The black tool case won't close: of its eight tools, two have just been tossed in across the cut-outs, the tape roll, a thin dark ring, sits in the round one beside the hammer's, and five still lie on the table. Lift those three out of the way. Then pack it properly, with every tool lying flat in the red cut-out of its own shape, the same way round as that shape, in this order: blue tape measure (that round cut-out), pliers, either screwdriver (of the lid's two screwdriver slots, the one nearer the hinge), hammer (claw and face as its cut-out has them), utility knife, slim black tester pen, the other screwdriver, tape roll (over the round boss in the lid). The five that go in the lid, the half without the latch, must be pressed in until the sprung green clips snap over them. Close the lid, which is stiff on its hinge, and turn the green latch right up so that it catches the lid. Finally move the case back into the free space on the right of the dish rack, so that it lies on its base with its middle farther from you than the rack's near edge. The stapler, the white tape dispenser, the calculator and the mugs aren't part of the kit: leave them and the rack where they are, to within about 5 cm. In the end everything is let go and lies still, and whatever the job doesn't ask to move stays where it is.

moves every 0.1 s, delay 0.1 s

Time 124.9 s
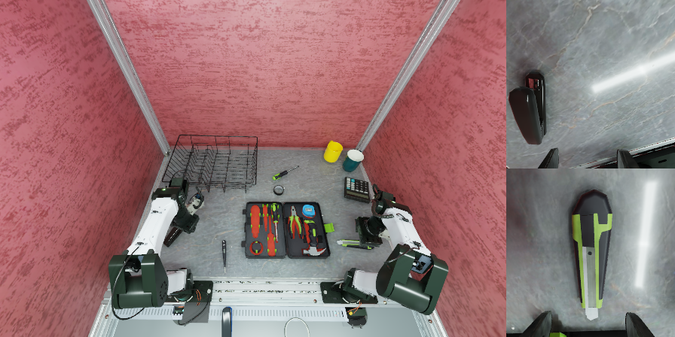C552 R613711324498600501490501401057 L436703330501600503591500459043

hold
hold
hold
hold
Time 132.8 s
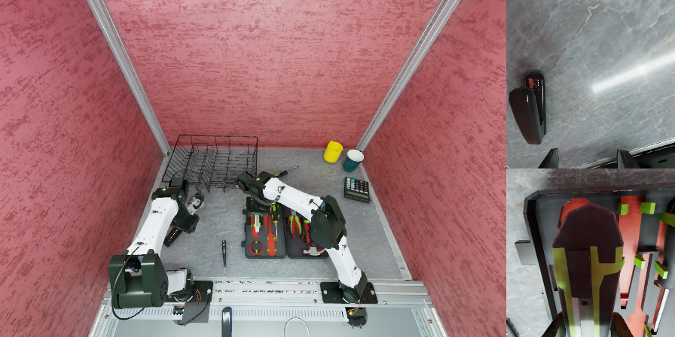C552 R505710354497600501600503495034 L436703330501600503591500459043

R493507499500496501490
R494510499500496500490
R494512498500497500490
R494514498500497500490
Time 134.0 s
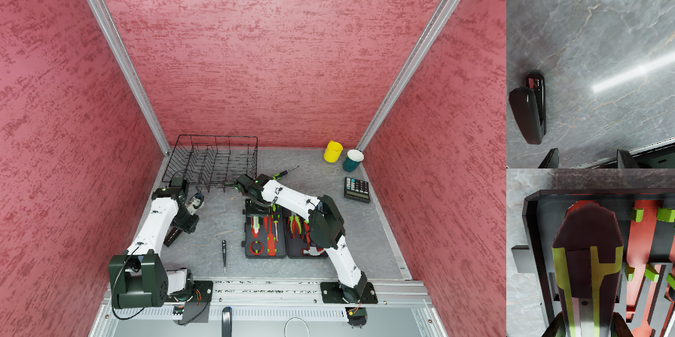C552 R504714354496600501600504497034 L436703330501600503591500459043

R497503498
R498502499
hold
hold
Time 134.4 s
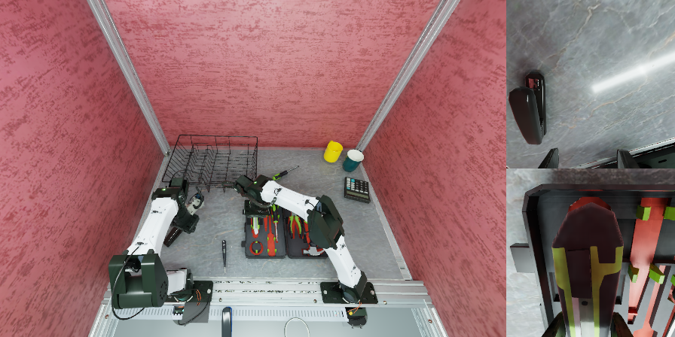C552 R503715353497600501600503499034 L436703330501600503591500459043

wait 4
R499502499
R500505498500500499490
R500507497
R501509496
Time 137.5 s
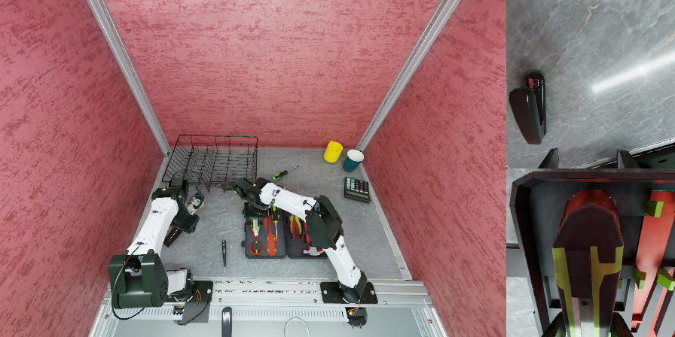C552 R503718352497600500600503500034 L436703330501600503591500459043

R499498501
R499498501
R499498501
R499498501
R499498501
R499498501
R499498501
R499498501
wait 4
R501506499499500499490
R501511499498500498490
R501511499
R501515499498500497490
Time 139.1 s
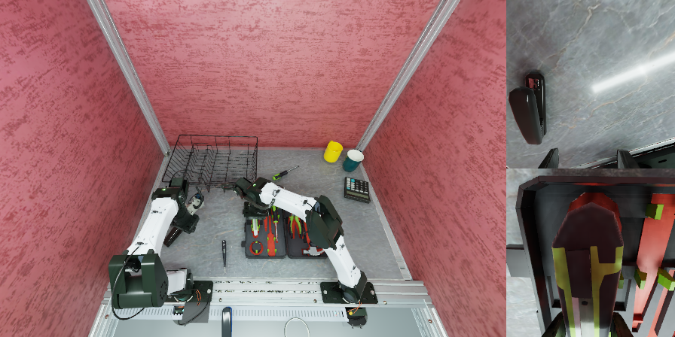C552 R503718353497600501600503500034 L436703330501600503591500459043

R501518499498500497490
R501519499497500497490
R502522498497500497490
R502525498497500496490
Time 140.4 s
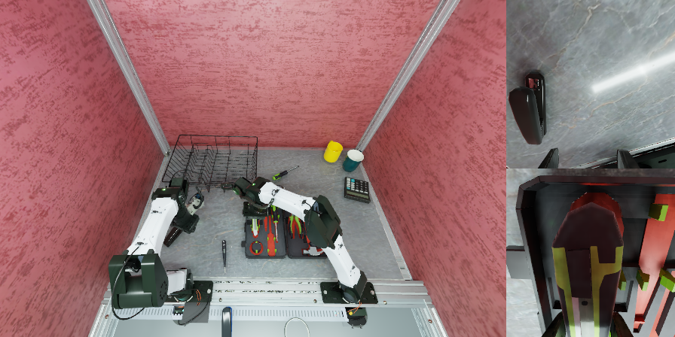C552 R502718353497600499600503500034 L436703330501600503591500459043

R504530498497500496490
R504530498497500496490
R503523498498500497490
R503516499
R502508499499501499490
R501500500500501500490
R502494500
R503488499502501501490
R502488500
R502489500
R502490500
R502491500
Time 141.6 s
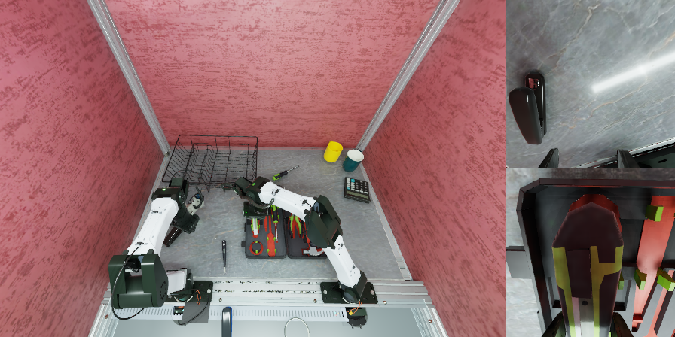C552 R503718353497600500600503499034 L436703330501600503591500459043

R502491499
R502492499
R502493499
R501496500
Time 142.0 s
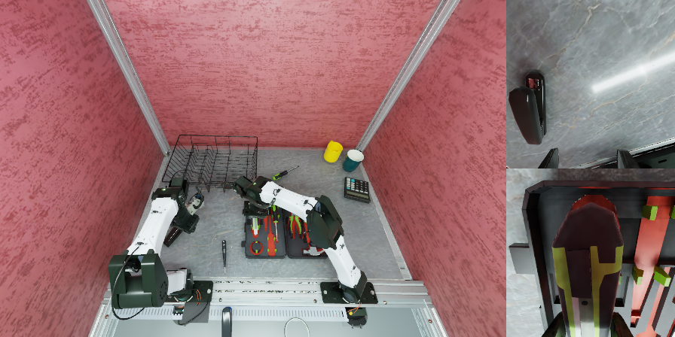C552 R503716353497600501600503500034 L436703330501600503591500459043

hold
R500503499
R500503500
R500503500
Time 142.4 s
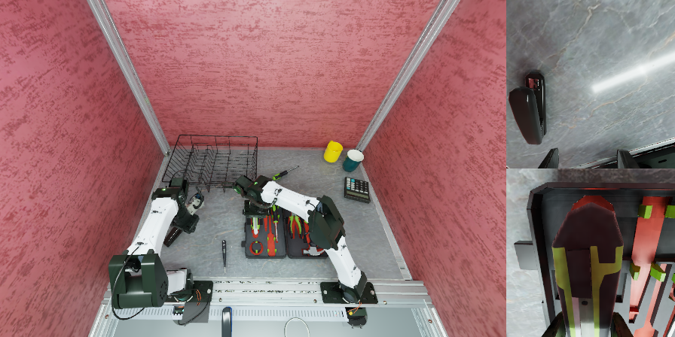C552 R503715353496600502600504499034 L436703330501600503591500459043

R500502500
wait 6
R500504500
R501507499499500499490
R501510499
R501511499498500498490
R501510499
R501509500
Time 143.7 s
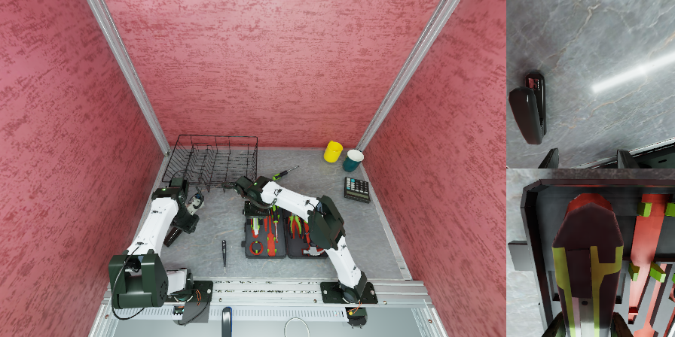C552 R503715353497600501600503499034 L436703330501600503591500459043

R500509500
R500509500
R500509500
R500509500
R500508500
R500504500
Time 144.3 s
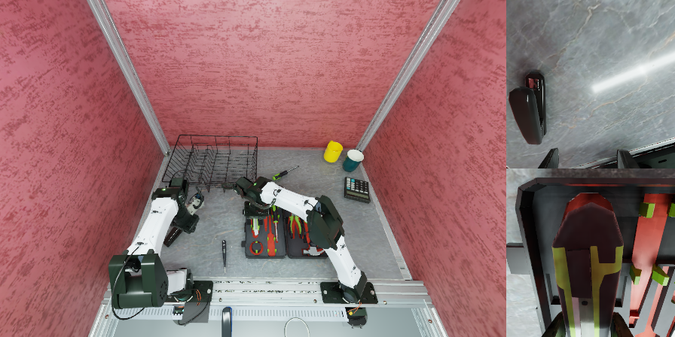C552 R503717353497600501600503499034 L436703330501600503591500459043

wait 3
R499505501
R499511501499500499490
R500515500498500498490
R501519499497500497490
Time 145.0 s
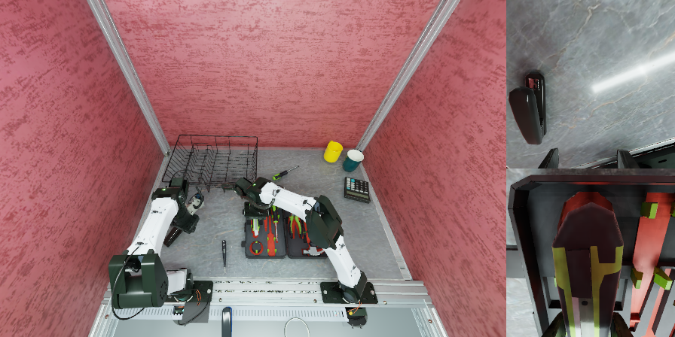C552 R503718353498600500600502499034 L436703330501600503591500459043

R501519499497500498490
R501522499497500498490
R501525499497500497490
R501527499497500497490
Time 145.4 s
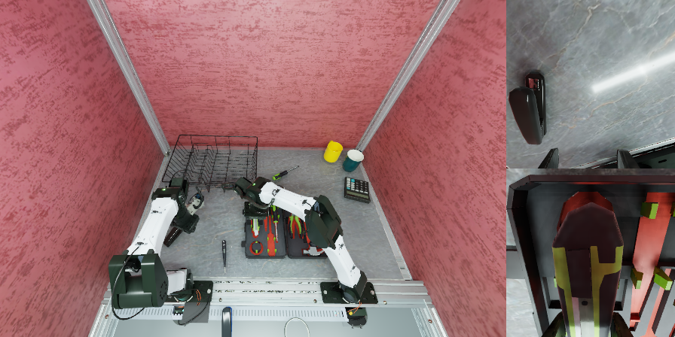C552 R503718353498600499600502499034 L436703330501600503591500459043

R501530499497500497490
R502529498497500496490
R502518497498500498490
R501511496
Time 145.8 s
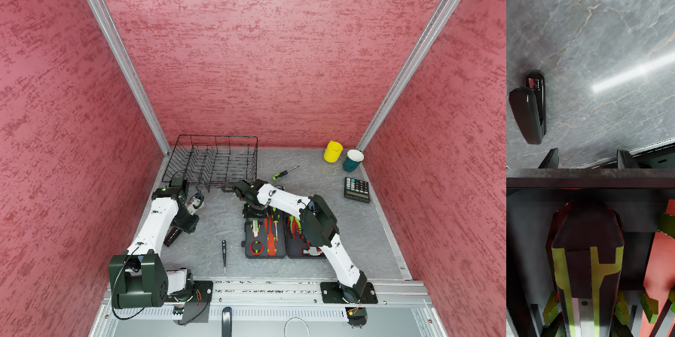C552 R503724353500600498600500498034 L436703330501600503591500459043

R502511496
R502511496498500498490
R502511496
R502511496
R502511496
R502511496
R502511496
R501504498499500499490 L511503497500495500494
R500498500500500500490 L522507494500491500494
R500498500 L533511490500485499500
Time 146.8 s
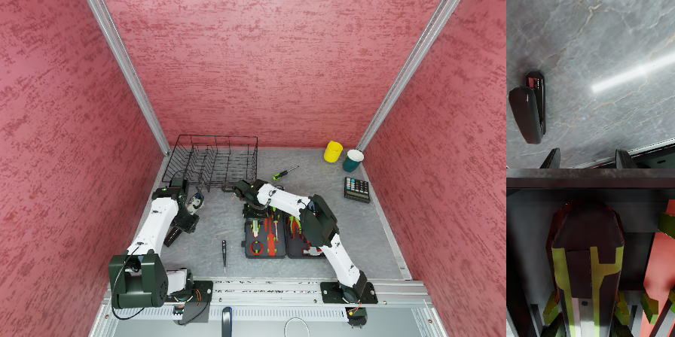C552 R503724353500600498600500498034 L439704330501600502592500461038

L538513487500479499500
L532510490502478499500
R500498500500500500522 L533511491502476499500
R500498500500500500522 L535512491502474499500
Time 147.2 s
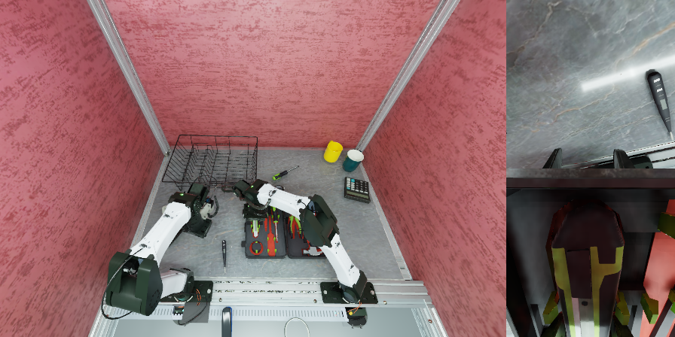C552 R503724353500600498600500498035 L451708325501600501596500473038

R500498500500500500520 L531511492502476499500
R500484500501500501500 L533512492502475499500
R500472500502500503500 L535513492501473499500
R500469500503500503500 L531513492501476499500
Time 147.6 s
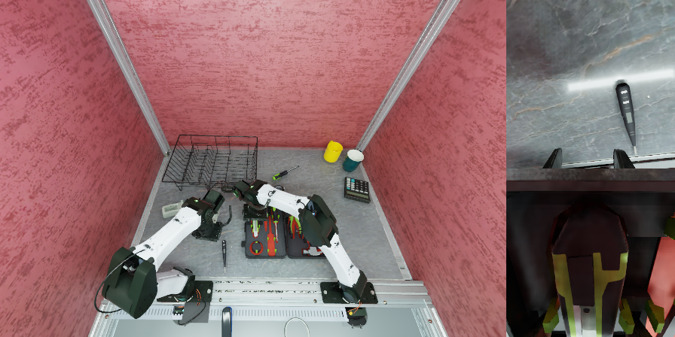C552 R503725354500600498600500498054 L462711322501600502600499491038

R501455502503501504500 L524512494500479499500
R501440504504501504500 L518510495500481499500
R502433504504501504500 L514508497500484500500
R517440508503504504500 L510506497500489500500
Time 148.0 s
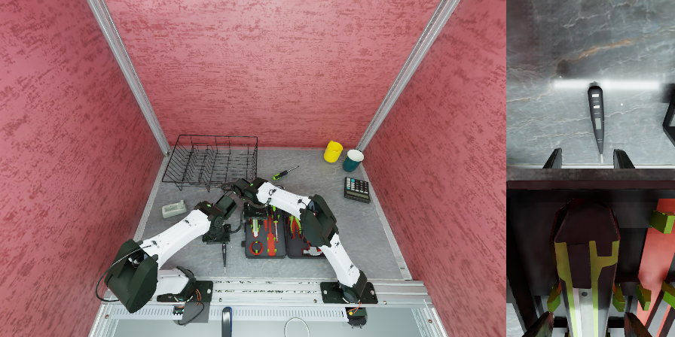C552 R502718355500600498600500498054 L470713320502600503600498507038

R534452509502507502500 L504505498500493500500
R546463511501509501500 L501503499500495500500
R535472507501506501500 L500503498
R532476507501505501500 L499503498
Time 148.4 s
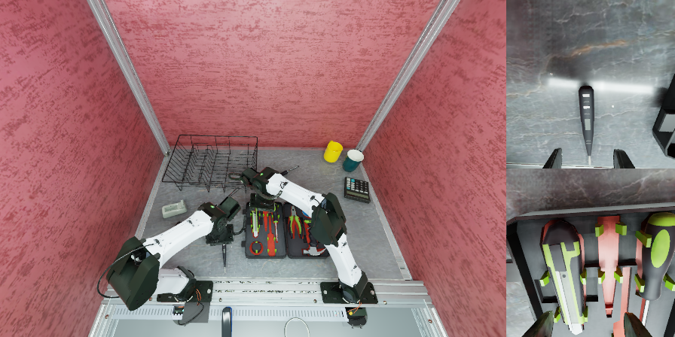C552 R512710358499600499599501490054 L471714320502600503599498512038

R533478508502505502500 L499503498
R539478509502506502500 L499503498
R532477509503505503500 L500502499
R531475513504505504500
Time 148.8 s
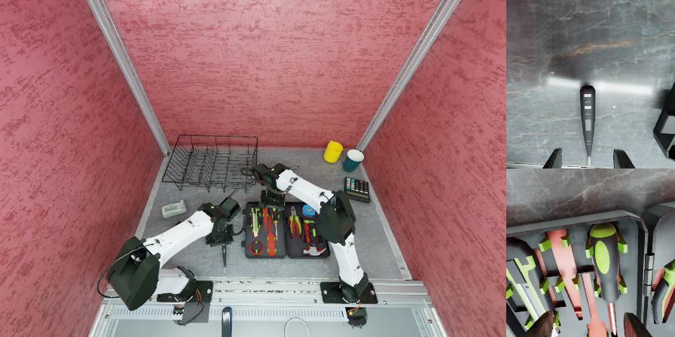C552 R525709362501600497598498480054 L471714320502600503599498514038

R531477513504504503500
R536478512503505503500
R528479510503503503500
R531478510503504503500
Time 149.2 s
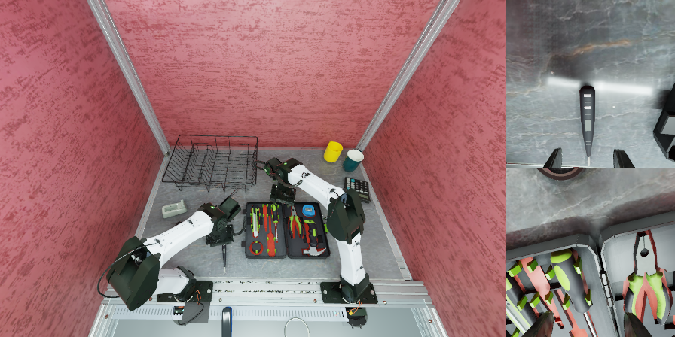C552 R536708366501600497596498471054 L471714320502600503599498514038

R532478510503504503500
R538478510503505502500
R530479507503503502500
R531479507503504502500
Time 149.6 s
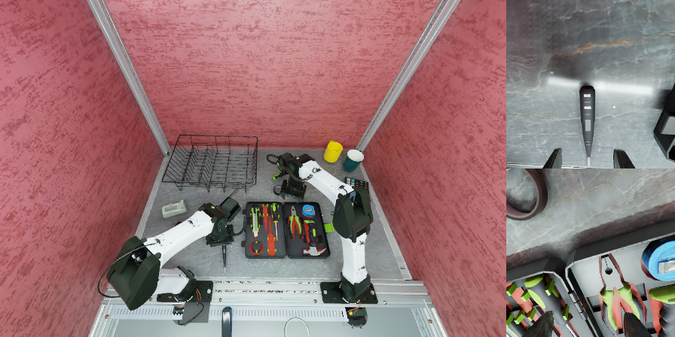C552 R548706371500600497593499463054 L471714320501600503599498514038

R532479507503504502500
R538479508502505502500
R531479506502503502500
R532478506502504502500
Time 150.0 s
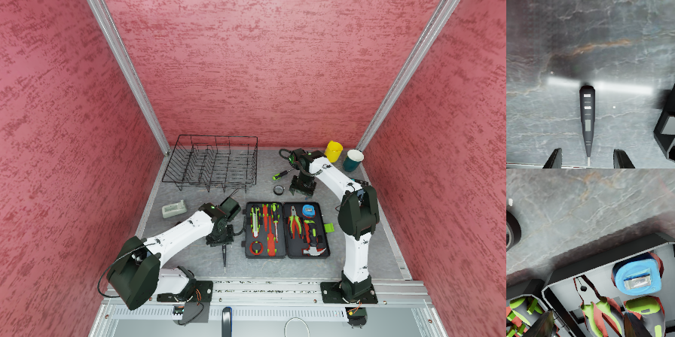C552 R557706375500600497590498457054 L471714320501600503599498514038

R531477507503503502500
R535476511503504502500
R528476510504503502500
R529478510503504502500
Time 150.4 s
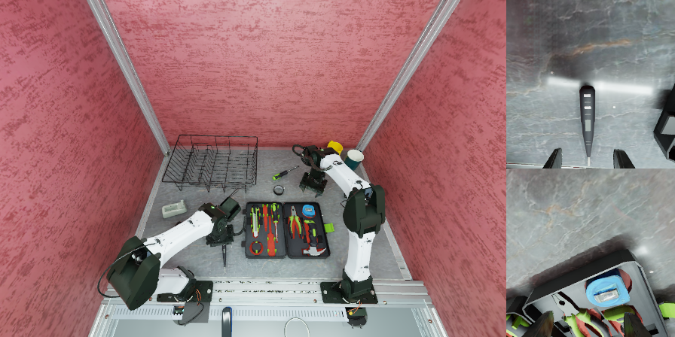C552 R571704378500600497586499449054 L471714320501600503599498514038

R526482508502503502500
R525484508501503501500
R523487507501502501500
R519491505500502501500
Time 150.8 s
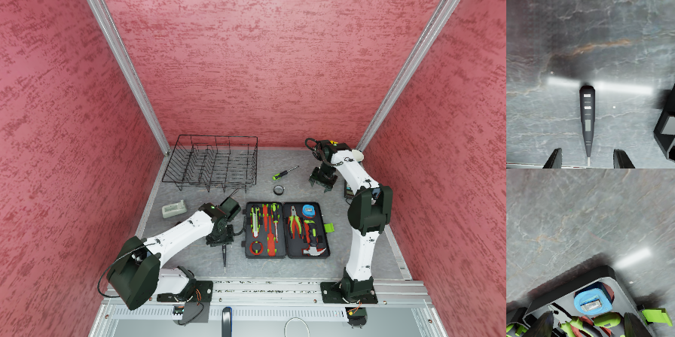C552 R580700382500600499583500444054 L471714320501600503599498514038

R514492502
R511491503500500501500
R509491503
R508491503500500501500
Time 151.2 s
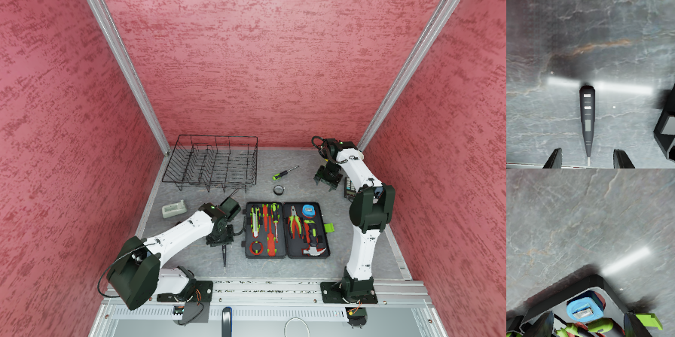C552 R584700383500600499581499442054 L471714320501600503599498514038

R507491501
R507491501
R507491501501500501500
R505491500
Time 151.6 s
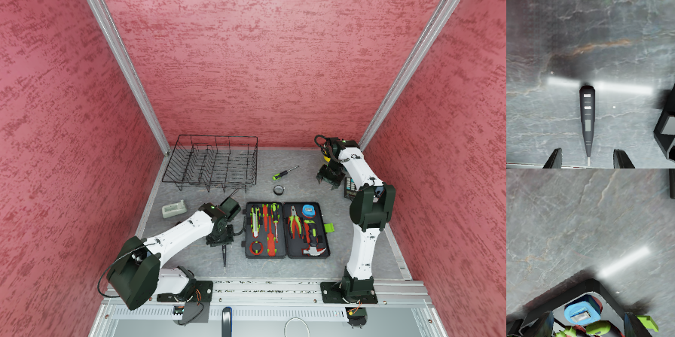C552 R587700384500600498580499440054 L471714320501600503599498514038

R502492500
R500492500
R499492500
R499492500
R499492500
R499492500
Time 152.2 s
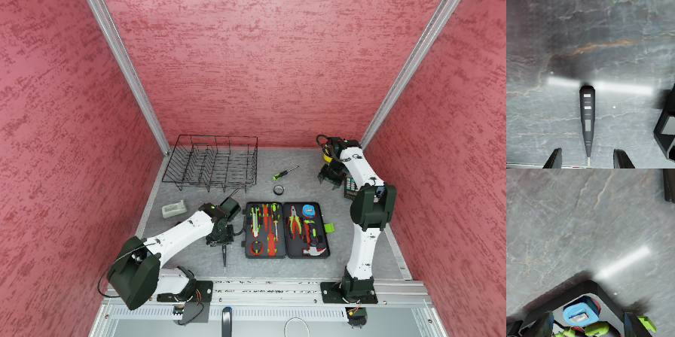C552 R588700384500600498580499440054 L471714320501600503599498514038

R499494499
R500496499
R500497499
R500497499
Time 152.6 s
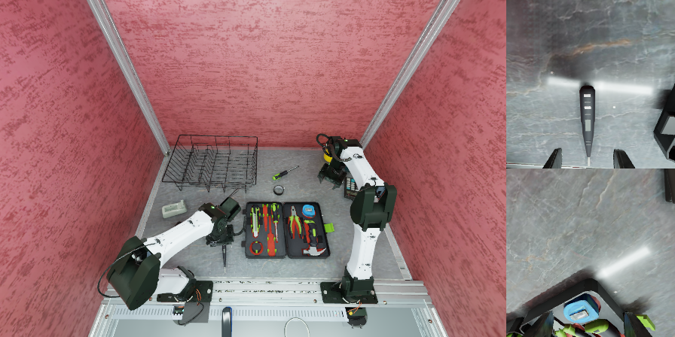C552 R588699384499600498581500441054 L471714320501600503599498514038

R500497500
R500497500
R500497500
R500497500
R500497500
R500498500
R500498500
R500498500
R500498500
R500498500
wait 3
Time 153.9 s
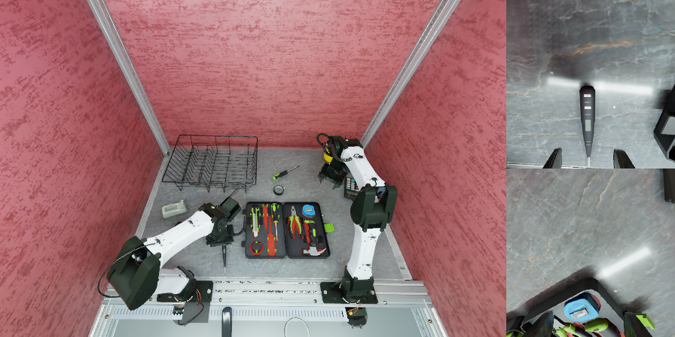C552 R588698384499600499581500441054 L471714320501600503599498514038

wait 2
L500510498
L500520496
L500519496
L501519499
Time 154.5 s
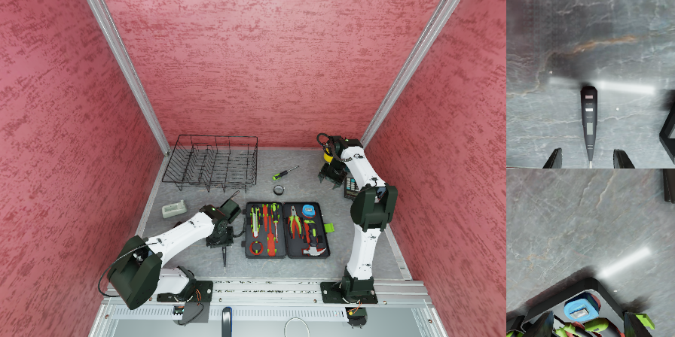C552 R588698384499600499581500441054 L470719318500600501599500512038

L503517503502498498500
L503518502502498499500
L502517501
L503512503502498498500
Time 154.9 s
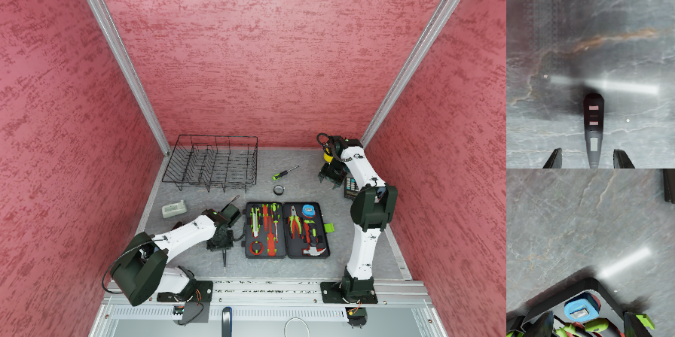C552 R588698384499600499581500441054 L470724317500600501599500513038

L503510503502498498500
L502510503
L502511502
L501511502
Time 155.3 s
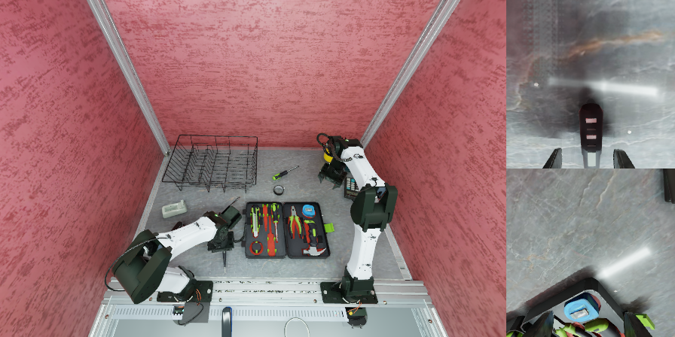C552 R588698384499600499581500441054 L470727318500600502599499513038

L502510502
L502507502
L501504502
L501502501
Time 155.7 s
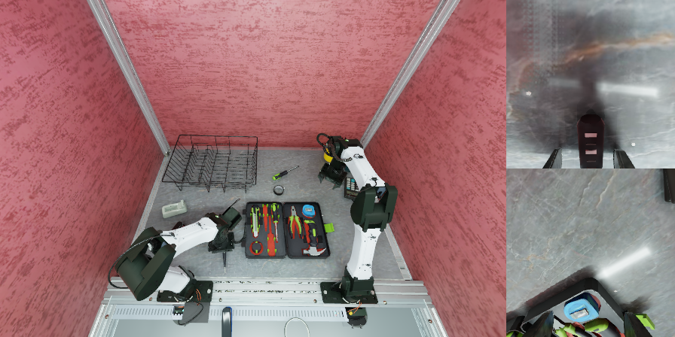C552 R588698384499600499581500441054 L471729318500600502599499513038

L501502501
L501502501
L501502501
L500502500
L500502500
L500502499500499500463
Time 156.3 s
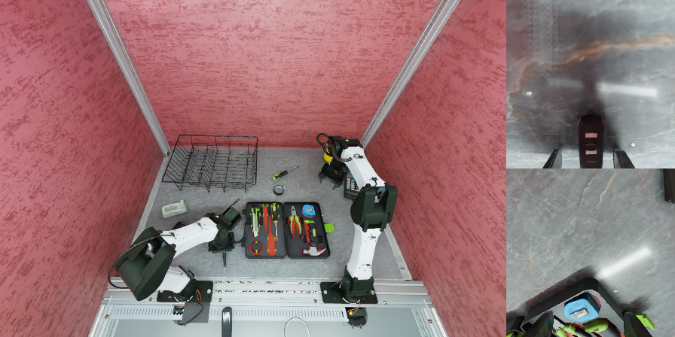C552 R588698384499600499581500441054 L471729318500600502599499514038

L500502499500500500463
L501502499500500499485
L500502499499500499486
L500502499499500500486
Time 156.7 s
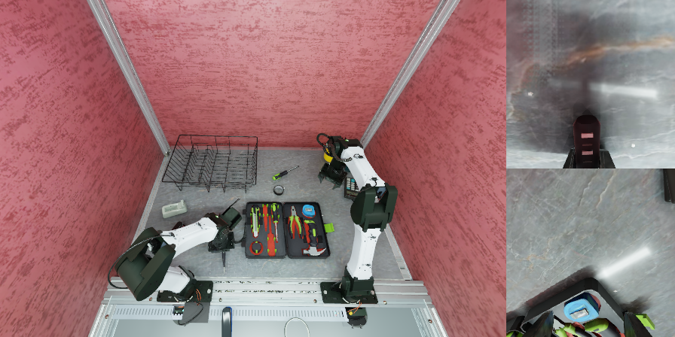C552 R588698384499600499581500441054 L470729318500600502599499514016

L500502499
L500488499
L499474499
L501456501
L503440502
L508434507
L511436507499502500490
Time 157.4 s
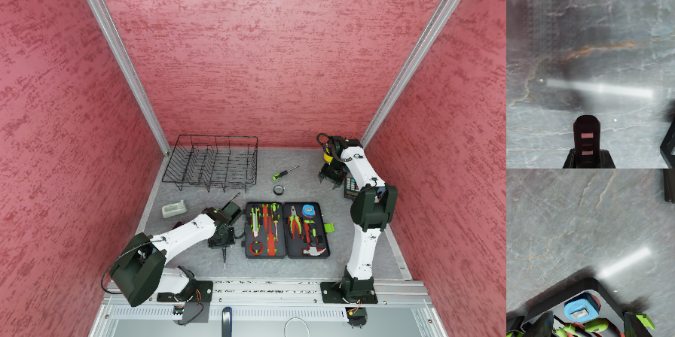C552 R588698384499600499581500441054 L473715321503600505599497514016

L517453511497502501490
L521470515496502502490
L523484517496503503490
L526488521497503502490
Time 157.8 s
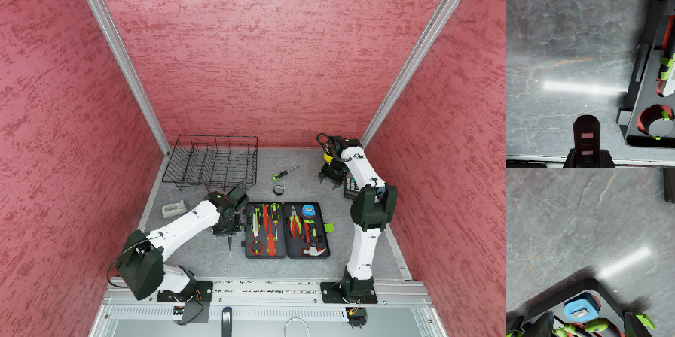C552 R588698384499600499581500441054 L480704328502600504599498512016

L529488525
L532489528500503499490
L521491518
L521491517
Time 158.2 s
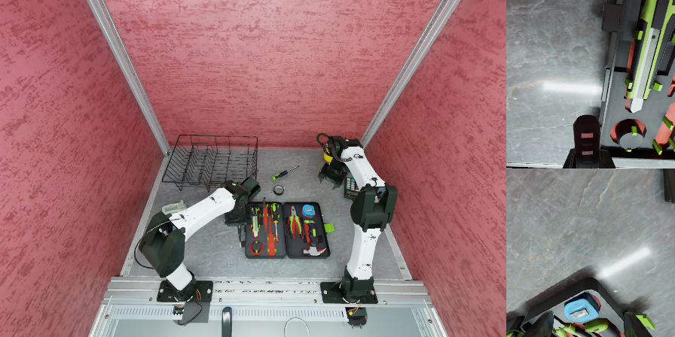C552 R588698384499600499581500441054 L489704336502600504599498511016

L524490520500503499490
L533490528501503498490
L524492519501503499490
L522492517500503499490
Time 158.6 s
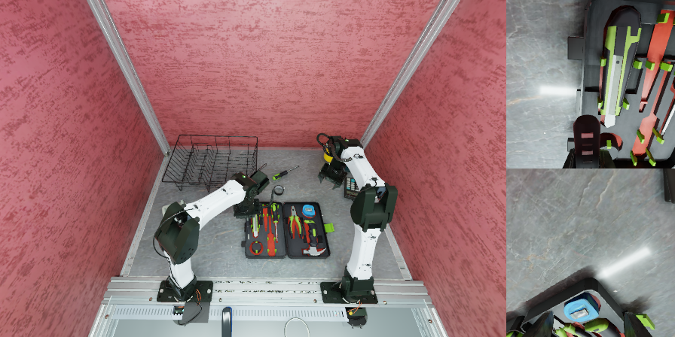C552 R588698384499600499581500441054 L498704345503600505600497509016

L524491519500504500490
L531490528500504499490
L522493518500504500490
L519498516499504500490
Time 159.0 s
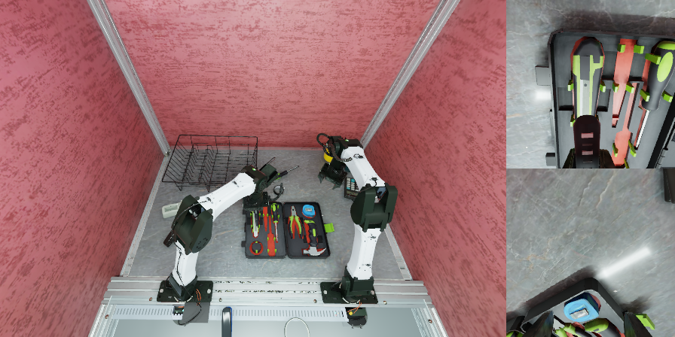C552 R588698384499600499581500441054 L507703353504600506600495508016

L520501515498504501490
L527502522499505500490
L522512517499504500490
L513517507499504501490
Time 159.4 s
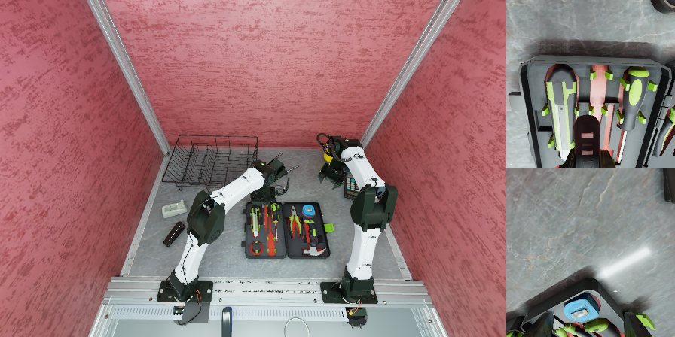C552 R588698384499600499581500441054 L513706359504600506600495506016

L507517503499503500490
L508515504500503499490
L507515504500503499490
L505510503
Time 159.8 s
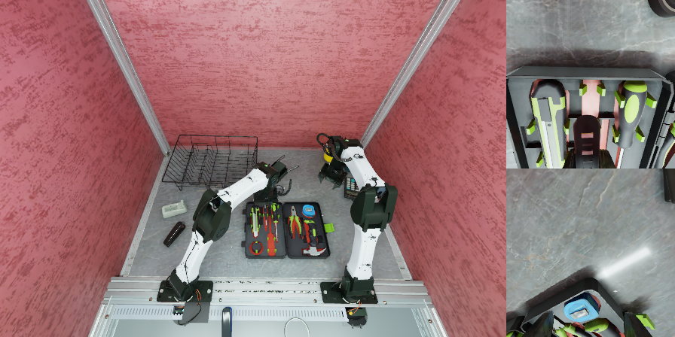C552 R588698384499600499581500441054 L516712361504600506600496505016

L504509501
L503508500
L502509499
L502510498
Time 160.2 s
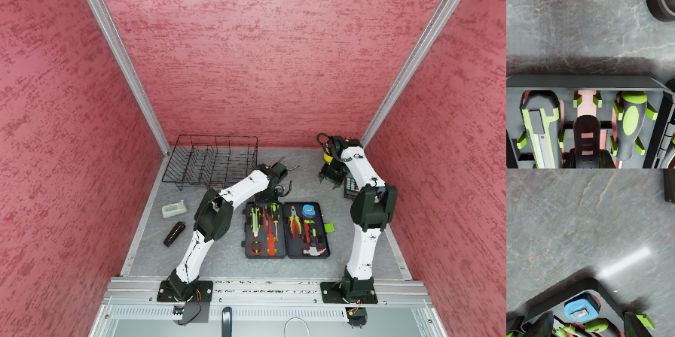C552 R588698384499600499581500441054 L516714361504600506600495505016

L502510499
L502509499
L502507499
L502504499
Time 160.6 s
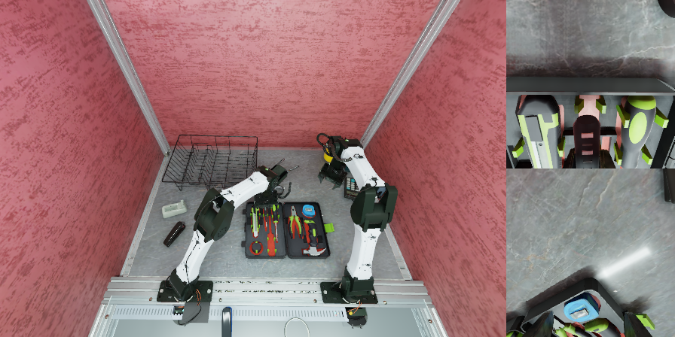C552 R588698384499600499581500441054 L516717361504600506600496505016

L502502499
L502501498
L501501498
L501501498
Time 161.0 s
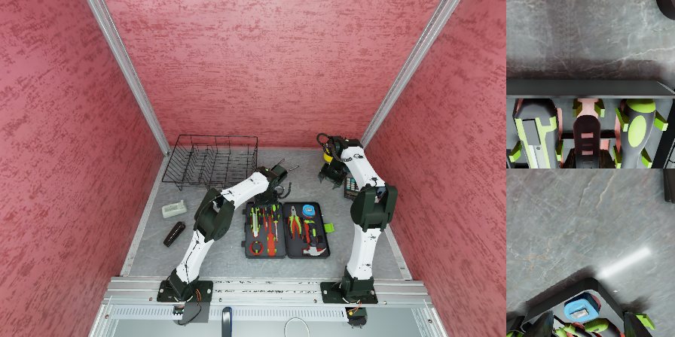C552 R588698384499600499581500441054 L516717361504600506600495504016

L501501498
L502500499
L502499499
L502498500
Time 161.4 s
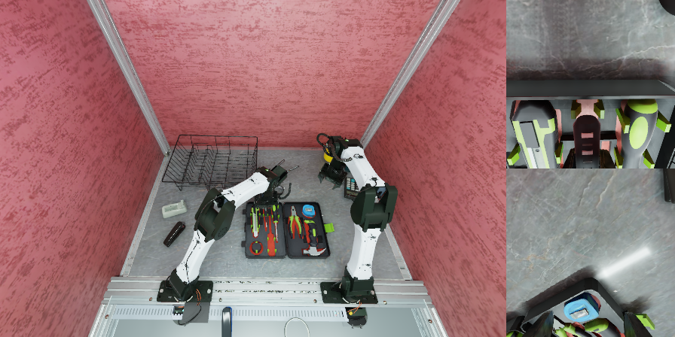C552 R588698384499600499581500441054 L516718361504600505600496503016

L501497500
L500497501
L500497501
L500498501
hold
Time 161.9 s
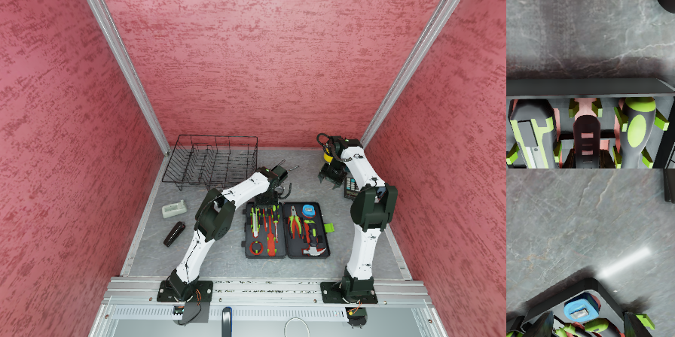C552 R588698384499600499581500441055 L517718361505600505600495503016

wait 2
L499502500
L499505500500500501490
L498508499
L498510499500501502490
L498510499
L498510498
L498509498
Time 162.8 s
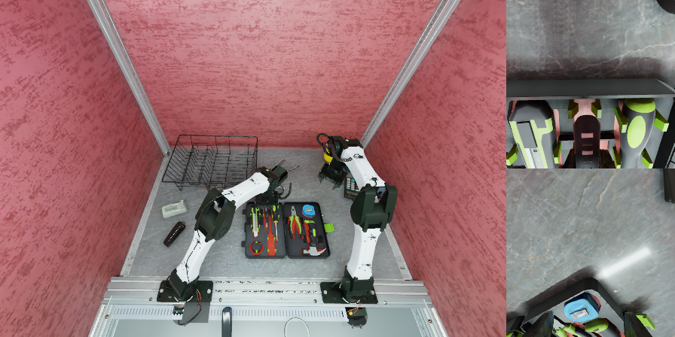C552 R588698384499600499581500441055 L517718361504600505600496502016

L498507499
L497507499
L497507499
L497507499
L498504500
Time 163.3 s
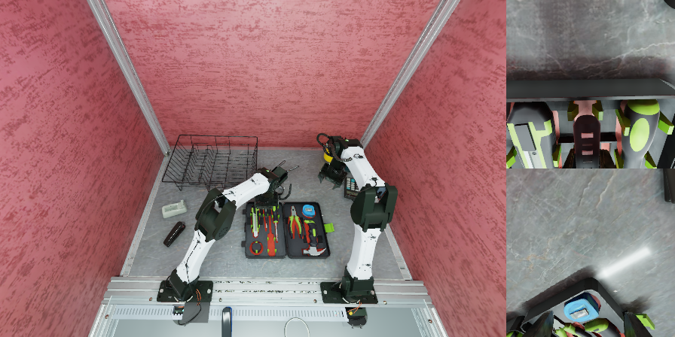C552 R588698384499600499581500441055 L516720360503600504600497502016

L499502501
hold
hold
hold
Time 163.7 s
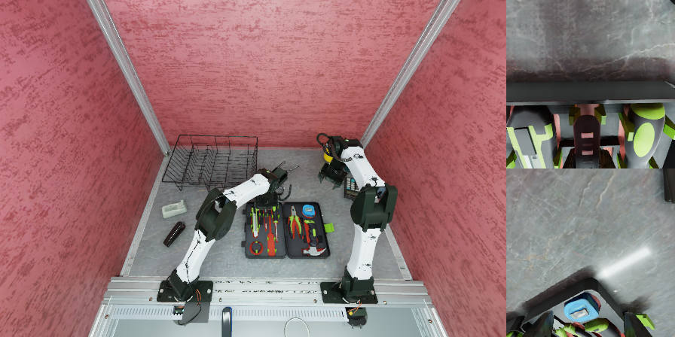C552 R588698384499600499581500441055 L516720361503600505600497502016

hold
L500505499499500501490
L500509499
L500513499498500502490
L500513500
L500509500
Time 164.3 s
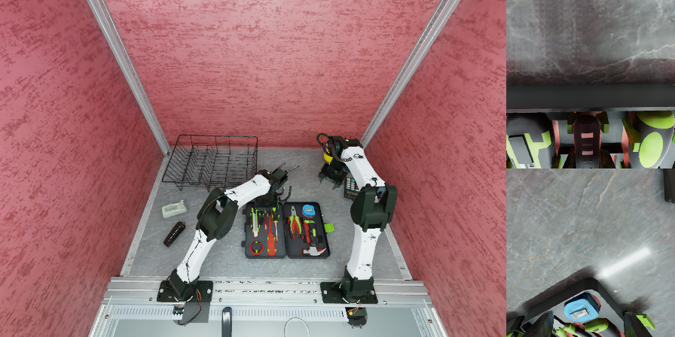C552 R588698384499600499581500441055 L516724360501600504600498501016

L499507500498499501490
L499509500
L499509500
L499509500
